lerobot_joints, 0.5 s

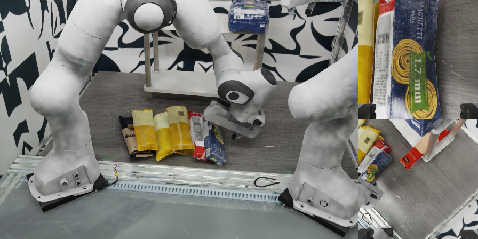R joints -27 -33 -15 -134 -7 102 13, 382 -320 454, -1 2 -100, 72 -69 -2, 78. L joints -37 32 17 -119 11 128 -38, 218 -92 75, 17 44 -88, 10 -90 -43, 78. Camera -879 -59 826, 84 9 -54, 11 -99 0
{"right_j1.pos": -27.0, "right_j2.pos": -32.9, "right_j3.pos": -15.3, "right_j4.pos": -134.3, "right_j5.pos": -7.4, "right_j6.pos": 102.0, "right_j7.pos": 13.1, "right_grip.pos": 100, "left_j1.pos": -36.6, "left_j2.pos": 32.1, "left_j3.pos": 16.8, "left_j4.pos": -118.7, "left_j5.pos": 11.4, "left_j6.pos": 127.6, "left_j7.pos": -37.6, "left_grip.pos": 100}

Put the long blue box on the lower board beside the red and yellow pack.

{"right_j1.pos": -27.0, "right_j2.pos": -32.9, "right_j3.pos": -15.3, "right_j4.pos": -134.3, "right_j5.pos": -7.4, "right_j6.pos": 102.0, "right_j7.pos": 13.1, "right_grip.pos": 100, "left_j1.pos": -37.6, "left_j2.pos": 32.6, "left_j3.pos": 16.4, "left_j4.pos": -119.5, "left_j5.pos": 11.5, "left_j6.pos": 126.9, "left_j7.pos": -39.5, "left_grip.pos": 100}
